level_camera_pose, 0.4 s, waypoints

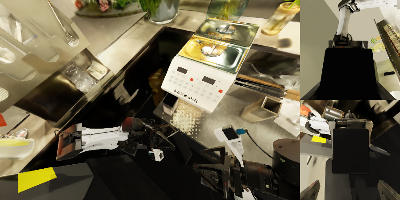R 102 382 -28, -86 46 22, 50 78 38, 94. L 33 405 23, 82 -31 -48, 50 78 36, 76. Camera 734, -14 88 46, 99 16 0
R526595243414546522550578538094 L508601256582469452550578536076

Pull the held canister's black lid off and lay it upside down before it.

R515601247414544526551577538094 L508601256582469452550578536035
